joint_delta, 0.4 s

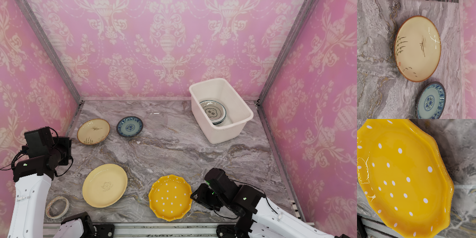R joints 48 42 28 -40 -13 70, 113 -119 101, 19 58 -79, -23 -76 -61, 29. L joints 17 54 54 -43 0 -73, 277 393 229, 69 22 -68, 71 -8 70, 29. Camera -109 -46 883, 62 0 -78, 0 -100 0

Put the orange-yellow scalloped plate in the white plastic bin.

R508494489510496513501 L500500500500500500501
